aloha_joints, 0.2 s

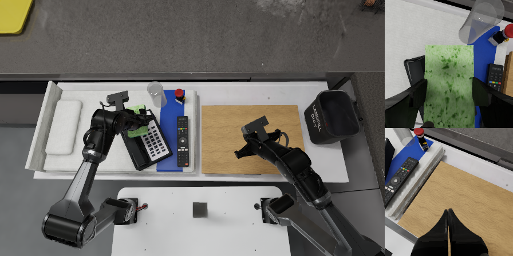R joints 31 53 -52 -2 52 4, 226 -166 234, 56 30 -77, 48 -88 0, 0. L joints -15 76 -70 3 64 -27, 302 220 218, 42 -2 -91, 17 -98 10, 61. Camera 13 -9 933, 34 3 -94, -1 -100 -4
[-0.254, 1.330, -1.215, 0.052, 1.121, -0.469, 0.62, 0.541, 0.927, -0.901, -0.041, 0.907, 0.065, 0.00]

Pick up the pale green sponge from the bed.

[-0.495, 1.492, -1.346, 0.122, 1.155, -0.617, 0.20, 0.545, 0.912, -0.900, -0.042, 0.907, 0.069, 0.00]
